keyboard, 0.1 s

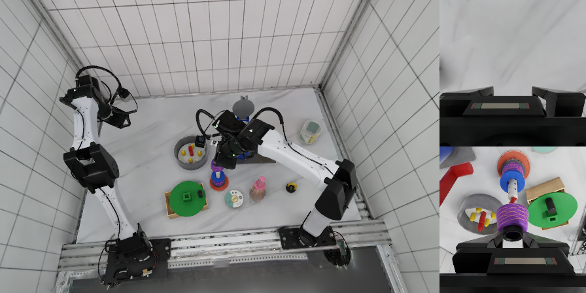R -23 734 370, -46 89 9, -19 0 -98, 29. L -415 767 571, 15 94 31, -90 0 44, 56. Camera 933, -2 86 50, 100 2 0

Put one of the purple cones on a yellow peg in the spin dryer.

R> a1 f4 w6 x7
